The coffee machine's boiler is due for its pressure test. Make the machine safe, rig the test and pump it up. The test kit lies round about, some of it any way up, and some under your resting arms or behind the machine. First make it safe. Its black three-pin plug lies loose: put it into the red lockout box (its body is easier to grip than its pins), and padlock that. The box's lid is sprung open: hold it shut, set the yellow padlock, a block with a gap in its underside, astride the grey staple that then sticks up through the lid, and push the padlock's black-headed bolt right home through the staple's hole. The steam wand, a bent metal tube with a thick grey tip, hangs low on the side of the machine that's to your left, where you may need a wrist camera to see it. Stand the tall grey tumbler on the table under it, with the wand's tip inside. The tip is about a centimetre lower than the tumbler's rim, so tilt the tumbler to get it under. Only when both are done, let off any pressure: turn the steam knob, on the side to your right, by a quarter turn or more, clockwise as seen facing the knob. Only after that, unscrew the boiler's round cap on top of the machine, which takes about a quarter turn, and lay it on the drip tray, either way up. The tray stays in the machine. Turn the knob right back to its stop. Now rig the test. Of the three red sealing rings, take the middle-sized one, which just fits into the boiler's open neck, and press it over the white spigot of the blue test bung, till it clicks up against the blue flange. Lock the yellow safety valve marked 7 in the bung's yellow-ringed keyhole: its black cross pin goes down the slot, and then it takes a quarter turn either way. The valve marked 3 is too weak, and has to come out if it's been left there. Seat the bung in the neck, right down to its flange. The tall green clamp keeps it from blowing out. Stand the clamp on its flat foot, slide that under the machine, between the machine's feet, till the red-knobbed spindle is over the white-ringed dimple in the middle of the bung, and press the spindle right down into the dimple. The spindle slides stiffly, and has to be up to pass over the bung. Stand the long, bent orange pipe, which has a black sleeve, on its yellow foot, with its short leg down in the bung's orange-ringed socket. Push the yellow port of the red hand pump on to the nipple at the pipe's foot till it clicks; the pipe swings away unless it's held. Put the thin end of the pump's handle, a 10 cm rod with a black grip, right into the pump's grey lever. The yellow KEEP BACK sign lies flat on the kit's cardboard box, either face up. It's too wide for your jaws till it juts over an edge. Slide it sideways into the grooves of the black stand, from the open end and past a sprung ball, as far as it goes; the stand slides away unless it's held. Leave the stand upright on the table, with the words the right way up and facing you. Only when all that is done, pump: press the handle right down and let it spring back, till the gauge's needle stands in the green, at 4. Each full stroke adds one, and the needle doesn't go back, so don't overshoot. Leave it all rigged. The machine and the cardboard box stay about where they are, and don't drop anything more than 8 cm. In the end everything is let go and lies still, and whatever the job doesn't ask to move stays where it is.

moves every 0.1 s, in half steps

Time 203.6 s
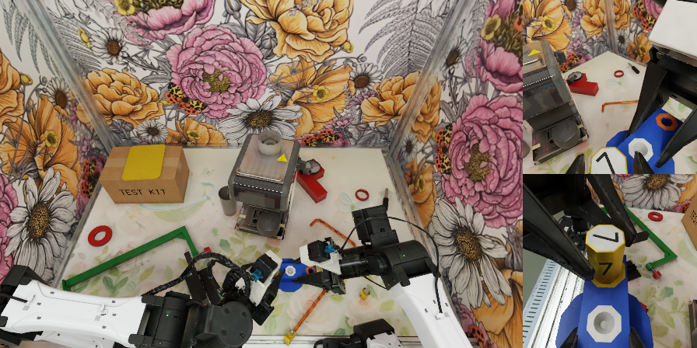C550 R518652308409541500497493600032 L509641308560525576575513436037

hold
hold
hold
hold
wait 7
